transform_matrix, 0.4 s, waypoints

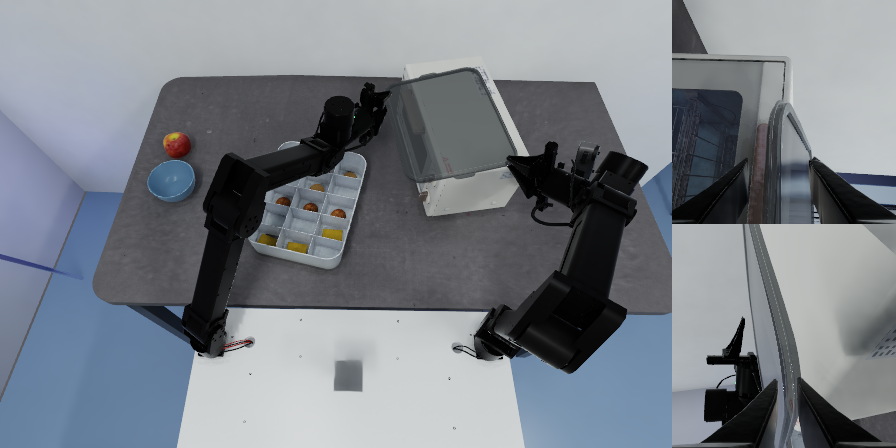R 316 -329 241, 75 58 -32, -21 -25 -95, 12. L 532 -91 200, 74 -67 -9, 7 -6 100, 36. Camera -181 10 885, 48 2 -88, 1 -100 -2
right matrix: 0.626 -0.209 0.751 0.316 -0.777 -0.247 0.579 -0.329 0.064 -0.946 -0.317 0.241; gripper: 0.012
left matrix: 0.672 0.071 0.737 0.532 0.741 -0.062 -0.669 -0.091 -0.002 0.996 -0.094 0.200; gripper: 0.036

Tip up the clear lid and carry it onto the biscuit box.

right matrix: 0.622 -0.231 0.748 0.315 -0.780 -0.269 0.565 -0.328 0.070 -0.935 -0.347 0.243; gripper: 0.000
left matrix: 0.669 0.075 0.740 0.532 0.744 -0.063 -0.666 -0.091 -0.003 0.995 -0.098 0.200; gripper: 0.035
